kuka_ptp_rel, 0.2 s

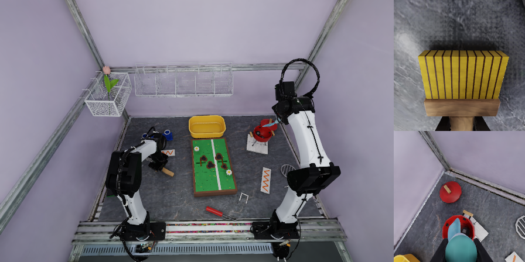R joints 3 106 124 -72 32 58, 436 -374 326, 53 -50 -69, -83 -48 -29, 23. L joints -7 106 67 -50 0 -67, 316 262 15, -1 -1 -100, 87 -50 0, 22. Camera -118 54 877, 64 0 -77, -1 -100 -1

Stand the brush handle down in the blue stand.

R: GRIP(0.0)
L: PTP_REL {A1 0.24, A2 -2.52, A3 0.88, A4 -0.36, A5 -1.12, A6 2.17}
L: GRIP(0.0)
